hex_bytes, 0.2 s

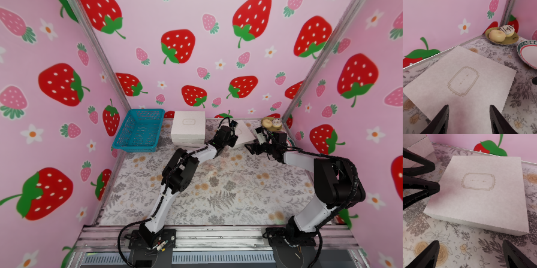R 300 711 511, -48 56 67, 85 12 51, 77. L 193 690 564, 57 42 71, 79 -1 -62, 50. Camera 798, 0 77 64, 100 0 0

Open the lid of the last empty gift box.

7128A184B79580A7961888257DB9278148027FB693
